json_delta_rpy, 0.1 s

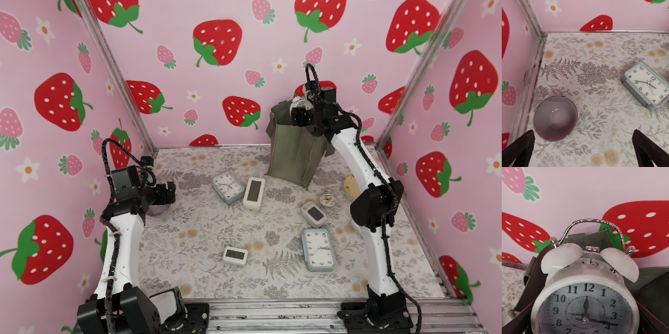R 619 -129 317, 87 21 -44, 22 -98 -3, 78. L 339 377 229, 76 0 -65, 0 -100 0, 95. Camera -135 56 886, 65 2 -76, 0 -100 -2

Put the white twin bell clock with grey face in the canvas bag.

{"right": {"position": {"x": 9.0, "y": -1.8, "z": -6.6}, "rotation": {"roll": -1.5, "pitch": -1.5, "yaw": 0.4}, "grip": 0.39}}
